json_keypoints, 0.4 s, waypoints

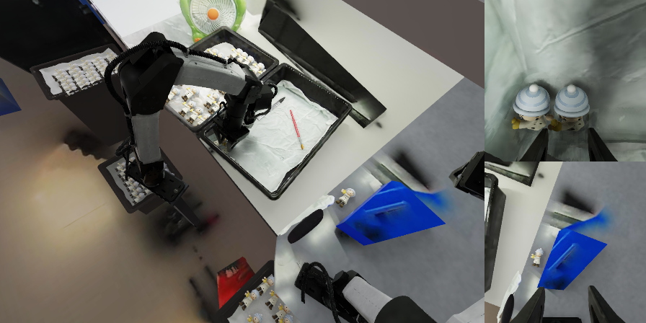R 272 -352 314, 46 1 -89, 0 -100 -1, 43. L 210 172 52, -33 8 -94, -20 -98 -1, 40. Camera -84 -76 715, 37 23 -90, 53 -85 0
{"right": {"points": [216.1, -353.9, 420.6, 271.7, -321.0, 314.7, 271.9, -383.7, 313.9]}, "left": {"points": [250.5, 161.7, 164.4, 204.4, 142.4, 51.3, 216.5, 200.7, 52.1]}}

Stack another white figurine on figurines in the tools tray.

{"right": {"points": [216.0, -353.8, 420.6, 271.8, -321.2, 314.8, 272.0, -383.3, 314.0]}, "left": {"points": [246.8, 162.0, 159.1, 199.7, 140.8, 46.7, 211.5, 199.9, 46.8]}}
